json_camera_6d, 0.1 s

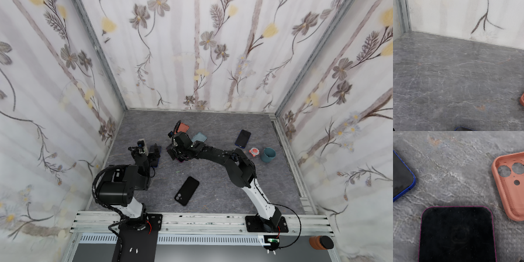R -133 105 985, -51 6 86, 69 -56 45, 95. L -285 91 914, -15 -64 75, 99 -15 7, 95. Camera 891, 4 -60 -80
{"right": {"position": [-0.133, 0.105, 0.985], "rotation": [-0.506, -0.825, -0.250, 0.693, -0.562, 0.451], "gripper": 0.095}, "left": {"position": [-0.285, 0.091, 0.914], "rotation": [-0.069, -0.752, -0.656, 0.987, -0.148, 0.066], "gripper": 0.095}}

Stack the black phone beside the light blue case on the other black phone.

{"right": {"position": [-0.135, 0.120, 1.002], "rotation": [-0.519, -0.818, -0.248, 0.681, -0.571, 0.459], "gripper": 0.095}, "left": {"position": [-0.285, 0.091, 0.914], "rotation": [-0.069, -0.751, -0.656, 0.987, -0.148, 0.066], "gripper": 0.095}}
